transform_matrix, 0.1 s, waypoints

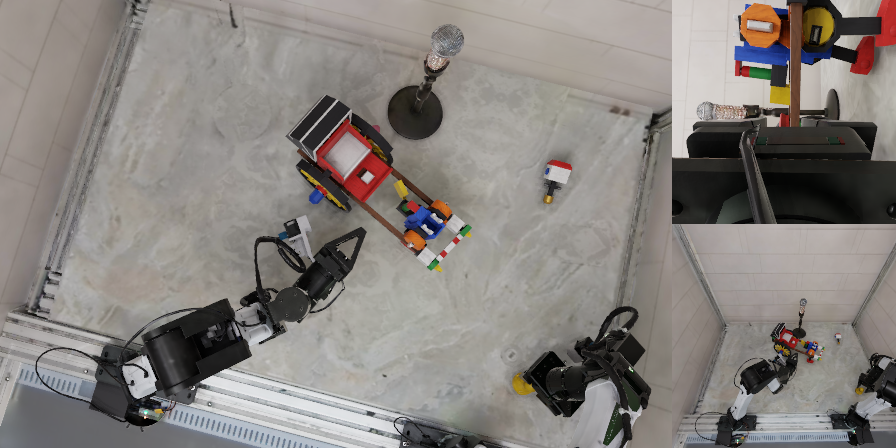R 167 -427 36, -21 16 -96, 60 80 0, 45. L 357 -29 120, 88 -48 1, 1 0 -100, 29. Camera 236 -15 1139, 13 3 -99, 24 -97 0
right matrix: -0.773 0.597 -0.215 0.167 0.574 0.803 0.163 -0.427 0.269 0.002 -0.963 0.036; gripper: 0.045
left matrix: -0.478 0.008 0.878 0.357 -0.878 -0.003 -0.478 -0.029 -0.002 -1.000 0.008 0.120; gripper: 0.029

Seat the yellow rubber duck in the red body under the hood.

right matrix: -0.774 0.595 -0.214 0.167 0.573 0.803 0.161 -0.427 0.267 0.002 -0.964 0.037; gripper: 0.020
left matrix: -0.471 0.002 0.882 0.357 -0.882 -0.004 -0.471 -0.029 0.002 -1.000 0.004 0.120; gripper: 0.030
